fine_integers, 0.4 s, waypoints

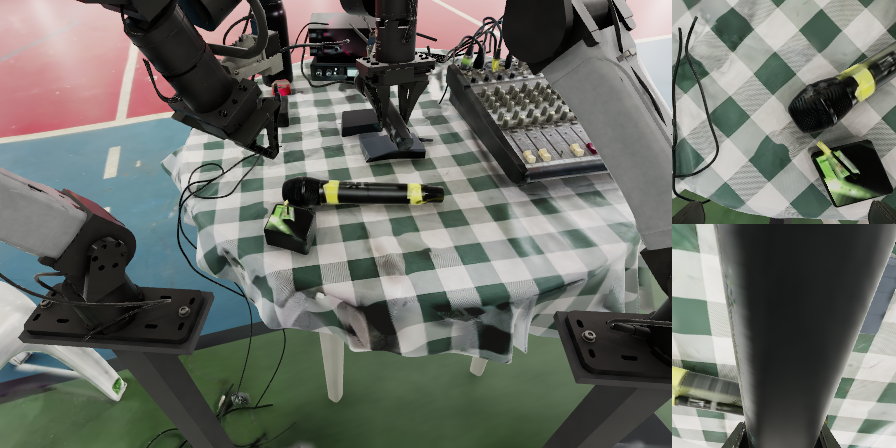R 328 -17 98, -17 -2 -99, 35 -94 -4, 34. L 201 180 134, 36 -20 -91, -50 -87 0, 89. Camera -252 0 412, 72 11 -68, 10 -99 -5
32810,-1675,9837,-30686,-5633,2702,3421,20132,17966,13351,28731,-7681,6151,8901

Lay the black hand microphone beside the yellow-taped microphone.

31069,-3225,9007,-28317,-15013,2458,849,20133,17962,13366,28737,-7679,6158,9026
